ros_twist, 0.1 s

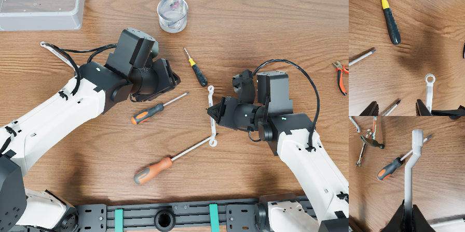R 254 -117 115, 37 65 -66, 3 -72 -70, 8. L 317 -17 154, 33 -56 -76, 12 -77 62, 32. Camera -19 -32 841, 34 1 -94, -1 -100 -2

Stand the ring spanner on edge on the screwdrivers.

right_twist: {linear: {x: 0.005, y: -0.005, z: 0.001}, angular: {x: -0.18, y: -0.07, z: 0.12}}
right_gripper: {position: 0.000}
left_twist: {linear: {x: 0.057, y: 0.120, z: -0.017}, angular: {x: 0.23, y: 0.01, z: 0.30}}
left_gripper: {position: 0.032}
